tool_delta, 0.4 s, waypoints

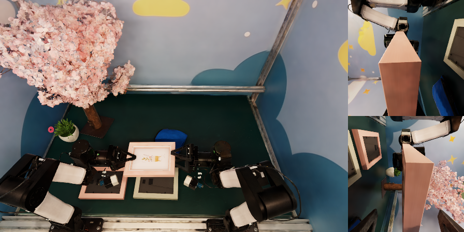R 6 687 350, -100 -1 5, 1 -100 -1, 84. L -161 693 350, 100 0 -2, 0 100 -1, 18. Camera 868, 0 77 64, 100 0 0

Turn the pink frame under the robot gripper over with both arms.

R501495520501504503501 L500500500500500500482
